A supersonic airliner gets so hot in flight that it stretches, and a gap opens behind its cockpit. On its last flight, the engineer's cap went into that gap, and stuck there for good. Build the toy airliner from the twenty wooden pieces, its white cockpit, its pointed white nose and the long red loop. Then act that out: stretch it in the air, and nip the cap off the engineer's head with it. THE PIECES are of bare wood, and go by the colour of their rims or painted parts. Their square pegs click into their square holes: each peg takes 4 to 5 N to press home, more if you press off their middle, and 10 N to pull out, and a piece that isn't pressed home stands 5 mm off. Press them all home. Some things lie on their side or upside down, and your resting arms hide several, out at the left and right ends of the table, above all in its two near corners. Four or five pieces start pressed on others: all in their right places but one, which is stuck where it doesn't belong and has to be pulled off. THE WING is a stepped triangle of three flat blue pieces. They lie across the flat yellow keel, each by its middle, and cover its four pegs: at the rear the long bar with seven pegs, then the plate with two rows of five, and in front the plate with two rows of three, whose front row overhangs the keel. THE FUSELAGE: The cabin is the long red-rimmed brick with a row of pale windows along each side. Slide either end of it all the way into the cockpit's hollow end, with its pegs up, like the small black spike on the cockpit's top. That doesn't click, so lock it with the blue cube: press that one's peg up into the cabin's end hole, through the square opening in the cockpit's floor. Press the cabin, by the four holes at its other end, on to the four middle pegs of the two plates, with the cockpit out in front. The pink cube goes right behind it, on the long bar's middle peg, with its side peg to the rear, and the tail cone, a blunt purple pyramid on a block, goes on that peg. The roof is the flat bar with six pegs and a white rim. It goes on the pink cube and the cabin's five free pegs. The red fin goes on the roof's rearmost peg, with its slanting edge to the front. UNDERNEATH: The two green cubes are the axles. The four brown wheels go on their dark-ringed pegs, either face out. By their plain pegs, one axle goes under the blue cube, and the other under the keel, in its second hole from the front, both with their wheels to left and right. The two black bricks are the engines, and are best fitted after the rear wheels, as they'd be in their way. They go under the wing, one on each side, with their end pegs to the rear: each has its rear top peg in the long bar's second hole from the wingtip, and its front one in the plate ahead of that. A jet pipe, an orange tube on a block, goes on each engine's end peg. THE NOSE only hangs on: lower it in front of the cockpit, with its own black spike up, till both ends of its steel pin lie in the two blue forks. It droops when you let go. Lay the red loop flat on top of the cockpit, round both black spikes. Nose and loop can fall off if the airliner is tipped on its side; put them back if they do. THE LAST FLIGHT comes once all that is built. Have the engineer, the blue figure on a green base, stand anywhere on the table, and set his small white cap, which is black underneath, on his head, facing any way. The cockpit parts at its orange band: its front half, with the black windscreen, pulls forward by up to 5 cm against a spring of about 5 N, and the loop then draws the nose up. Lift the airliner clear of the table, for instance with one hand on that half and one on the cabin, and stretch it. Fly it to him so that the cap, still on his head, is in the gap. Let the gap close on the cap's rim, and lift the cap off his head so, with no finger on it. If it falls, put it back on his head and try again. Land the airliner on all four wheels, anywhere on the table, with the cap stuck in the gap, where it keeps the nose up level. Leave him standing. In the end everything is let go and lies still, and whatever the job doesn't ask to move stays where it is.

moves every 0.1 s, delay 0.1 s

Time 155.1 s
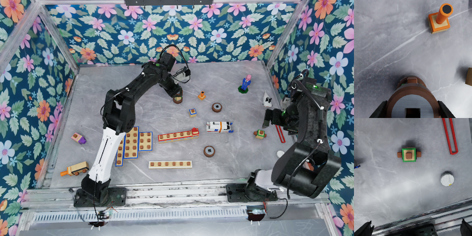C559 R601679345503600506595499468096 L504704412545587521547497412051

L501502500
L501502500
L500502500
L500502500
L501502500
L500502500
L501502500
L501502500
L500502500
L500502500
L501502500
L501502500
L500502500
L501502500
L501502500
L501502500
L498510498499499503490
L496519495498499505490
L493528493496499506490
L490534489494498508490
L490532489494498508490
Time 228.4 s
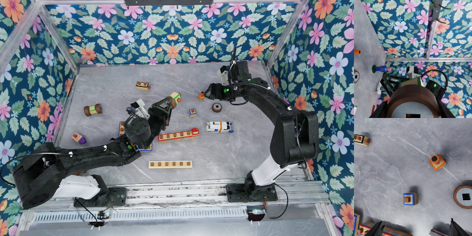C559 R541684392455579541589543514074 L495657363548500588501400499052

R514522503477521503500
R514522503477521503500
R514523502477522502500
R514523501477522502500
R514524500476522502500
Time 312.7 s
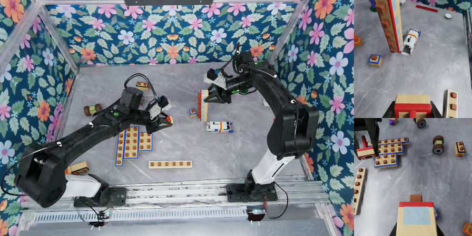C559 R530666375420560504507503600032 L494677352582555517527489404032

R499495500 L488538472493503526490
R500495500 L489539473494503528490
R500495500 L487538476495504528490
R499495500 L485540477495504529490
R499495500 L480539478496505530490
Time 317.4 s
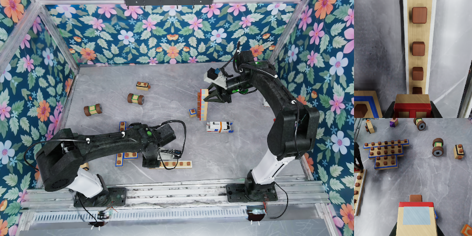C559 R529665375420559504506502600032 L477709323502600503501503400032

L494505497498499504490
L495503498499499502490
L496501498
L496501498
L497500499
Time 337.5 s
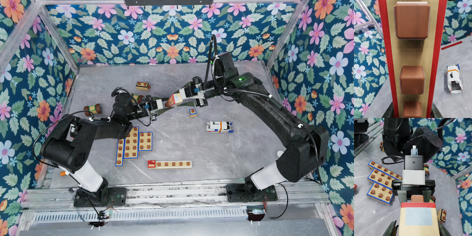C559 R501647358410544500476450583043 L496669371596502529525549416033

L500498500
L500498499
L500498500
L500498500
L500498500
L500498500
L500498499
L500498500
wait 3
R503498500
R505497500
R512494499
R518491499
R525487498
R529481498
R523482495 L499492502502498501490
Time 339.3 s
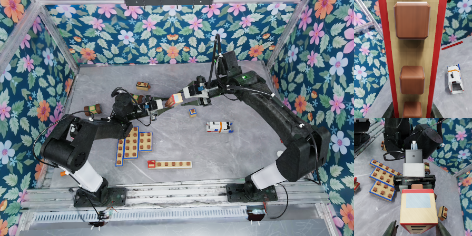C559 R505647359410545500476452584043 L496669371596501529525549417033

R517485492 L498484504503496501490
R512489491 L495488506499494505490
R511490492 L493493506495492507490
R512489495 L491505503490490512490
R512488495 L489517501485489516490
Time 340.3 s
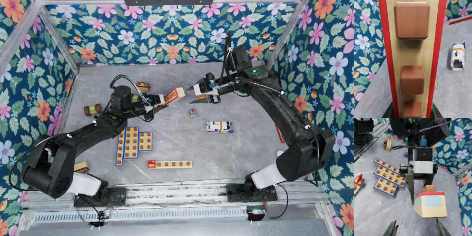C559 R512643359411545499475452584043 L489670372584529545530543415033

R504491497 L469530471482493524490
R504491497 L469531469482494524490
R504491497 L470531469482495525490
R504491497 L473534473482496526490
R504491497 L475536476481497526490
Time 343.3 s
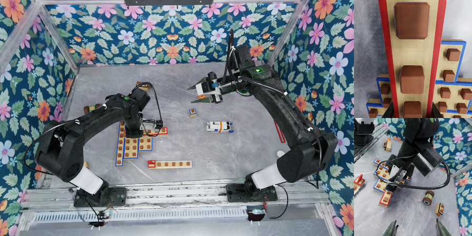C559 R513641358410544499475450583043 L459701352502600507506507400033

L492508483492500504490
L492507483493500504490
L492507483493500504490
L492507483493500504490
L492507482493500504490
L492507482492500504490
L491507482492500504490
L491507482492500503490
L491507482492500503490
L492506482492500503490
L492507482492500504490
L492506482492500503490
L492506482492500503490
L492507482492500503490
L492507482492500503490
L492507482492500503490
L492507482492500504490
L492506482492500504490
L491506482492500503490
L492507482492500503490
L492506482493500503490
L492506482492500503490
L492505484491500504490
L492503485490500504490
L493505486491500503490
L493506486492500503490
L494508484492500503490
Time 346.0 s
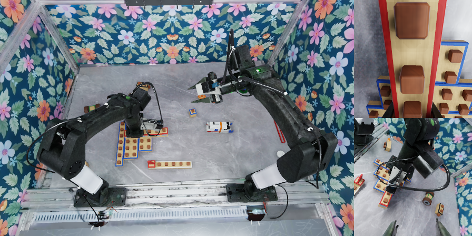C559 R513641358410544499475450583043 L459702352501600506505506400033

L494509484492500503490
L493510484492500503490
L493510484492500502490
L493510483492500502490
L492511482492500503490
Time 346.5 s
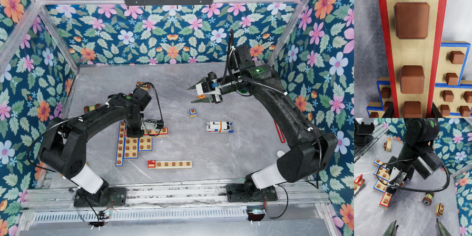C559 R513641358410544499475450583043 L459703353501600506505506400033

L492510481491500503490
L492509481491500503490
L492509481491500503490
L492508481491500503490
L492508481491500503490
L492508481491500503490
L492508481491500503490
L492508481491500503490
L493507483492500502490
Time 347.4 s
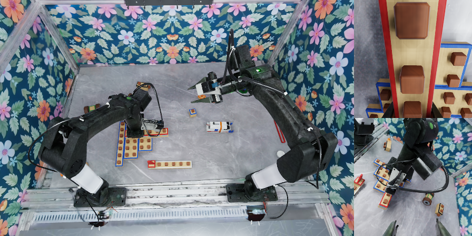C559 R513641358410544499475450583043 L459704352501600505505505400033

L494505486494500502490
L496502491496500501490
L498500494
L498500495
L498500495
L498500496
L498500496
L498500496
L498500496
L498500496
L498500496
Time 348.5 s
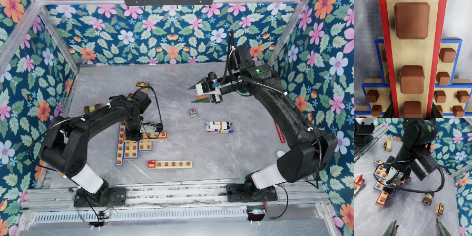C559 R513641358410544499475450583043 L458705349499600500504500400033

L499500497
L499500498
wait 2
L498501499
L497502498499499500490
L497501499
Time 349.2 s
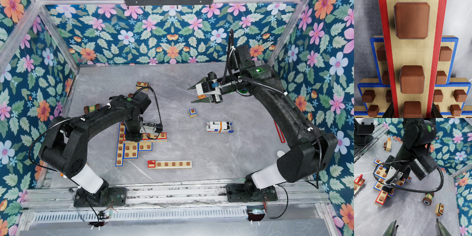C559 R513641358410544499475450583043 L457705348499600499504499400033

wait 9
L500502500499500500490
L500505499498500501490
L499507498
L499509498497500502490
L499510498496500502490
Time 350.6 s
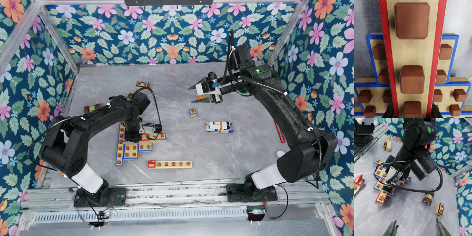C559 R513641358410544499475450583043 L457706348499600497505497400033

L499511497495500503490
L498511497495500503490
L498511496495500503490
L498511496496500503490
L498510496496500503490
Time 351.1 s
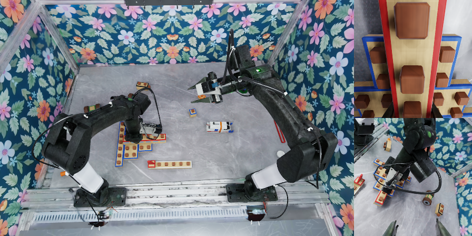C559 R513641358410544499475450583043 L457708348498600495505495400033

L499505498499500501490
L499499499501500500490
hold
hold
hold
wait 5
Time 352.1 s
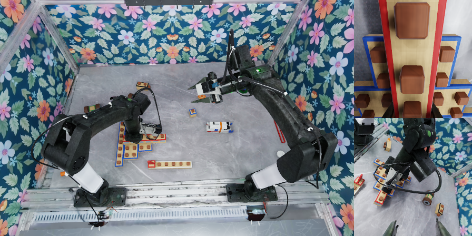C559 R513641358410544499475450583043 L457708348499600496505496400033

L497507495
L495514492499500502490
L495514492
L493518489495500504490
L492522487493500506490
L491524485492500506490
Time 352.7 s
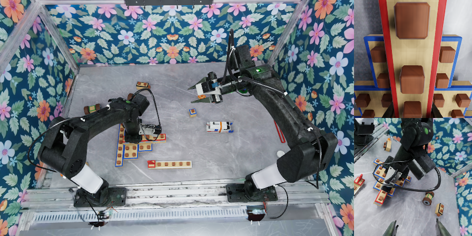C559 R513641358410544499475450583043 L457708348500600499505499400033

L490525484491500507490
L488527483490500507490
L487528481489500508490
L486529479488500508490
L486530477487500509490
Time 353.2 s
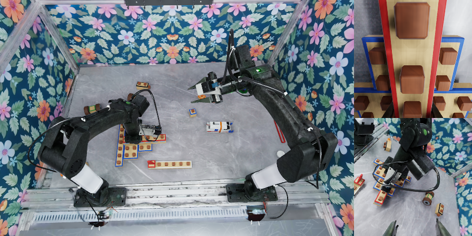C559 R513641358410544499475450583043 L457709348501600499505499400033

L485530476487500509490
L486529477487500509490
L486528478487500509490
L486528478487500509490
L486528478487500509490
L487527478488500509490
L487527478488500509490
L486528478487500509490
L485528479487500509490
L488524482489500508490
L491520485491500507490
L493516489492500506490
L494513492494500505490
L496508496496500503490
L499503499498500502490
L499503498499500501522
L499503497499500501522
L499503497499500501520
hold
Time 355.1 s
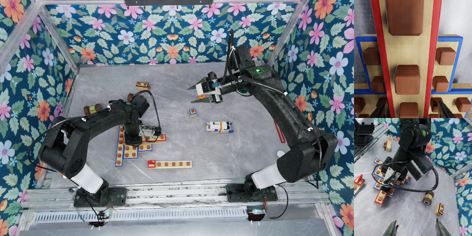C559 R513641358410544499475450583043 L456710347500600498505498400053

L501500502
L501500502
L501500502
L502499502
L502499502
L501499502
L501499503
L501499503
L501499503
L502499502
L502499502
L501499502
L501499503
L501499503
L501499502
L501499502
L501499502
L501499502
L501499503
L501499503
L501499503
L501499502
L501499502
L502490505503500499500
L503481507505500498500
L502473508505498498500
L500467509504496498500
L494467507503492499500
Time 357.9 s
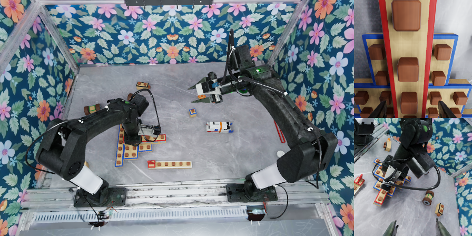C559 R513641358410544499475450583043 L456706347501600500505500400053

L488470504502489501500
L481476503502482502500
L478480504502478502500
L475488502502475502500
L474493500501473502500
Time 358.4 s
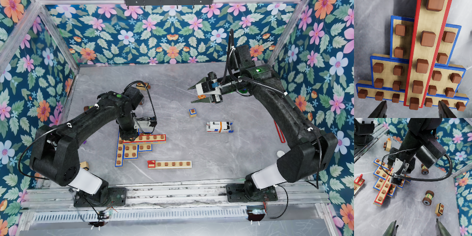C559 R513641358410544499475450583043 L452697349500600503521502402053

L475493500502472501500
L475494500502472501500
L475494500502472501500
L476494501503472501500
L476494500503472501500
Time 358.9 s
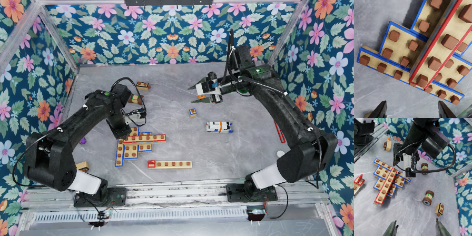C559 R513641358410544499475450583043 L443694349499600505552505415053

L476494500503472501500
L476494499503471501500
L476494499503471501500
L477495498504471501500
L476494497504472501500
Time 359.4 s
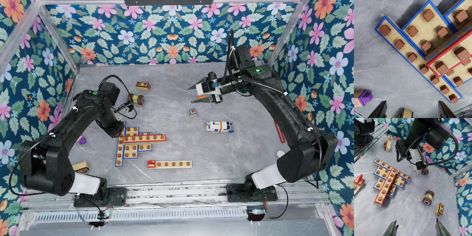C559 R513641358410544499475450583043 L434691349496600508577508437053

L477495497504472501500
L476494497504472501500
L477496501505472500500
L477497505507471500500
L478501507507471500500
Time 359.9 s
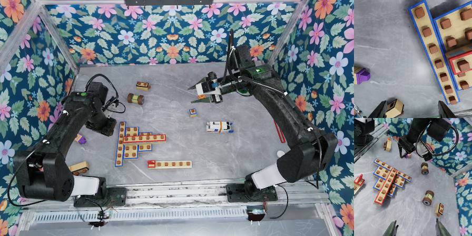C559 R513641358410544499475450583043 L426689348494599510594509467053

L478503507507472501500
L477511509504472501500
L476517510502471501500
L476517511503471501500
L476517511504471501500
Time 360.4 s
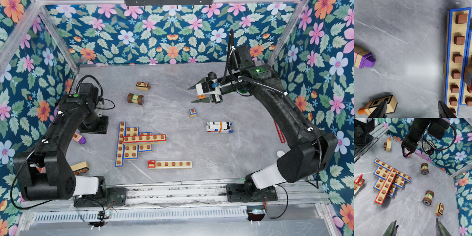C559 R513641358410544499475450583043 L418692348491599510600509500054

L475513510505472502500
L475511511506472502500
L474511509506472502500
L474512508506471502500
L473512506506471502500
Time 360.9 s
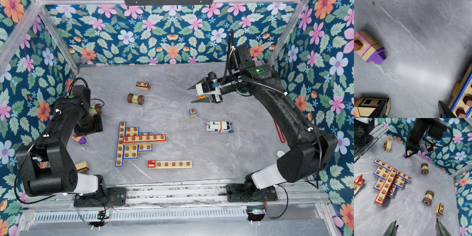C559 R513641358410544499475450583043 L411696350488599510594508534054

L473512506506471503500
L473512505506472503500
L473512505506472503500
L472511504507472503500
L471511503507471503500
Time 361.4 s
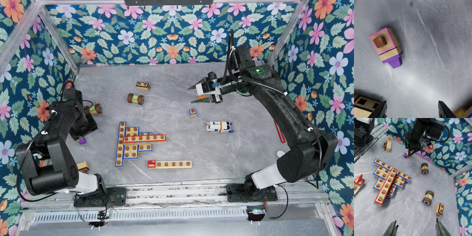C559 R513641358410544499475450583043 L402700350484598511577506563054

L473512502506473503500
L475512502506476503500
L480511502504481503500
L483510503504485502500
L486509504504488502500
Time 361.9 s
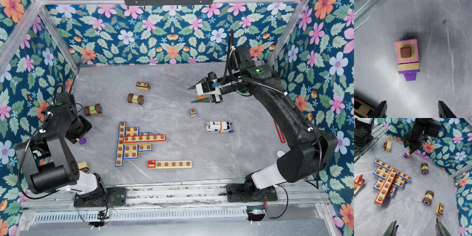C559 R513641358410544499475450583043 L395704349480597511556502582054

L489508503503491502500
L491509503502494502500
L491510504502496502500
L491511503501496502500
L492510502501497502500
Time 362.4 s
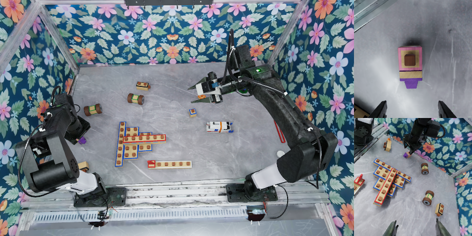C559 R513641358410544499475450583043 L393706350479597512550500586054

L492509503501497502500
L493507502501497502500
L493506502500498502500
L494505502
L494505502
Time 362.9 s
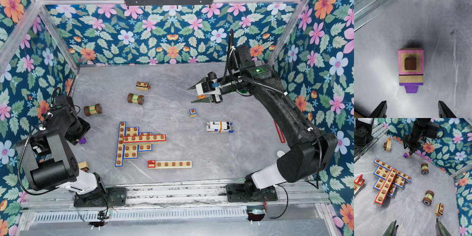C559 R513641358410544499475450583043 L393707350479597512550500587054

L494504502
L494504502501498502500
L494503502501498502500
L494503501
L494503501
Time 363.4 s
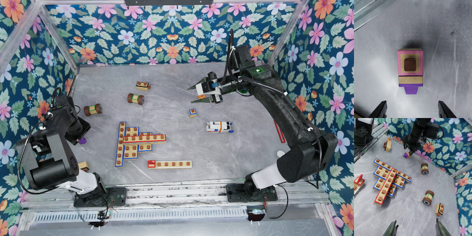C559 R513641358410544499475450583043 L393708350479597512550499587054

L494503501
L494503501
L495503501
L495503501
L495503500
L495503500
L496503500
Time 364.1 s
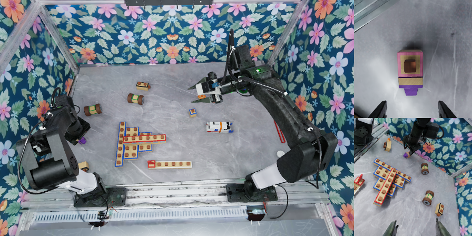C559 R513641358410544499475450583043 L392708350479597513549499587054

L496503500
L496503500
L496503500
L496503500
L496503500
L497502500
L497501500
L498500500
hold
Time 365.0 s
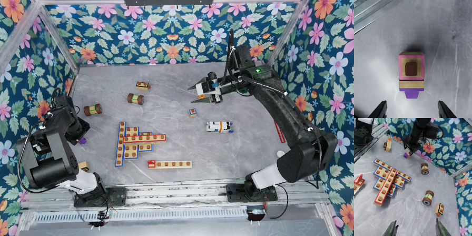C559 R513641358410544499475450583043 L392708350478597513549499587054

hold
L498509499499500499500
L497516500
L497518500498501498500
L497515502
L497511505
L498509505
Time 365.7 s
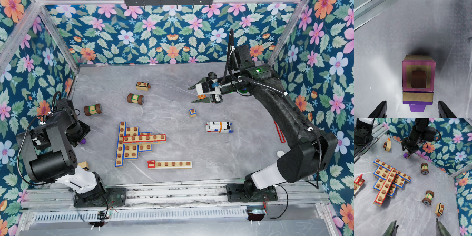C559 R513641358410544499475450583043 L390714349479597510547502588054

L499506506502502500500
L498503507502501501500
L499503507
L499505505
L499506503
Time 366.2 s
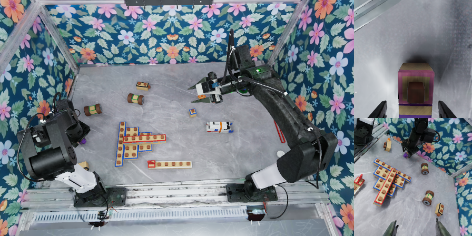C559 R513641358410544499475450583043 L389716351478597511547501588054

L500505502
L500504502
L500502502
L500502502
hold
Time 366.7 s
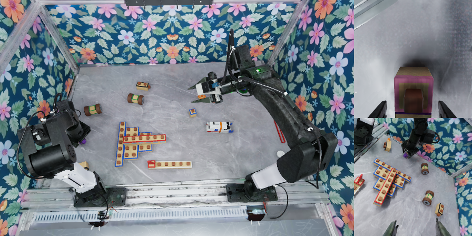C559 R513641358410544499475450583043 L389718351478597512547500588054

hold
hold
hold
hold
L501500500500501500460
L501500500500501500460
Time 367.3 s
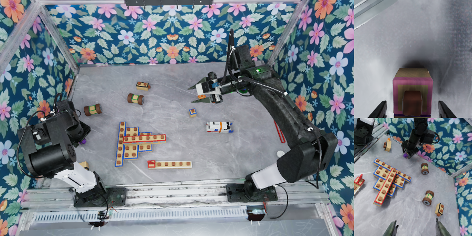C559 R513641358410544499475450583043 L389718352478597512547500588044

L500500500500501500465
L501500500500501500469
L501500500500501500469
L501500500500501500469
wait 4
L499491503502501501490
L498481506504501502490
L498472506504501501490
L498463506504502501490
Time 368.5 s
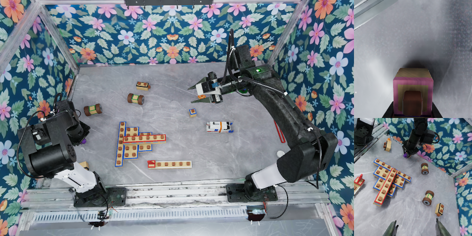C559 R513641358410544499475450583043 L389718351478597511547500588032

L502456508504505501490
L507455506502509500490
L512463501500514499490
L515470498498518498490
L518479498496523497490
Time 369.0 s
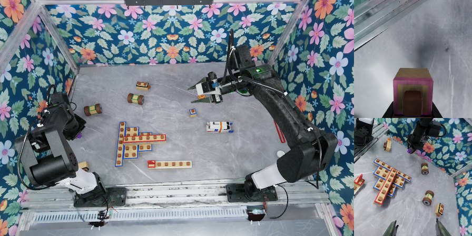C559 R513641358410544499475450583043 L388706353477596515553499585032

L519484500496526498490
L520486502497528498490
L520487503499529498490
L519486503500529498490
L519485504500529498490
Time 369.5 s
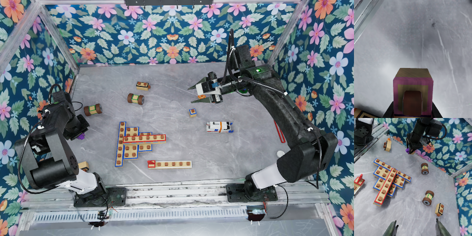C559 R513641358410544499475450583043 L394704351484598513575504566032

L519486503500530498490
L520487503500530498490
L519486503501530498490
L520485503502530498490
L520485502502530498490
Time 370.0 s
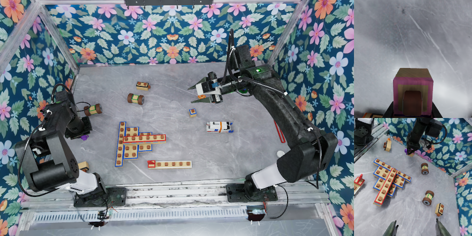C559 R513641358410544499475450583043 L399703351489599512592505538032

L520486502502530498490
L520487501502530498490
L521487501502530497490
L521487500502530497490
L521487500502530497490
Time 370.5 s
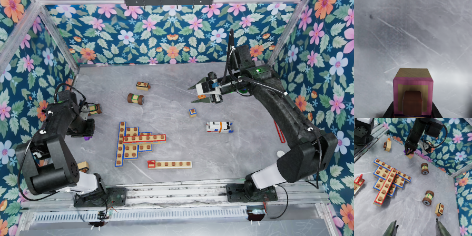C559 R513641358410544499475450583043 L404702350495599513600505505032

L522487500502530497490
L522487500503530497490
L522487501503530496490
L522487502504530496490
L522487502504530496490
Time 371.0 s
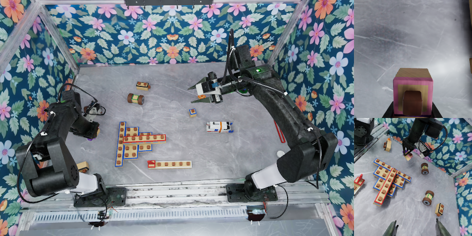C559 R513641358410544499475450583043 L409701349500599512596503472032

L523487502504530495490
L523486502505530495490
L523486503505530495490
L523485503506530495490
L524485503506530495490
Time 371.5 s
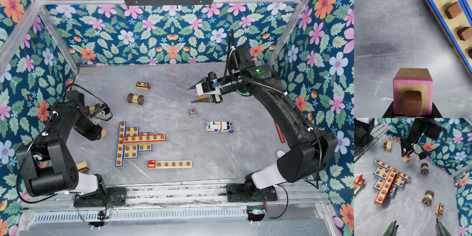C559 R513641358410544499475450583043 L414701349506599510581501441032

L524484502506530494490
L524484502506530494490
L523484501506529494490
L524484501506529494490
L524484500506530493490
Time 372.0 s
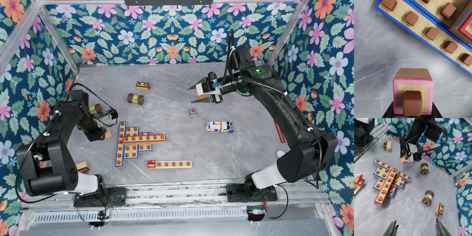C559 R513641358410544499475450583043 L419700348512599508557500418032

L524483500507530493490
L524484499507530492490
L525484498507529492490
L523491497505526492490
L521497497503522492490
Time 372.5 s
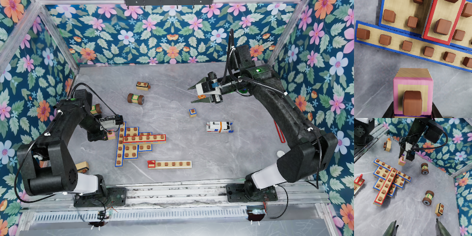C559 R513641358410544499475450583043 L425699348518598507527502404032

L519502497501518493490
L517504496500513493490
L514505496500510494490
L511504496501508494490
L510504498501507494490
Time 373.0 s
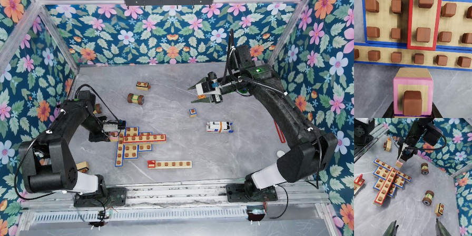C559 R513641358410544499475450583043 L427701347520598504510502401032

L510505498501505494490
L511504499501504494490
L511503499501503494490
L510501500501502494490
L510500500500501494490
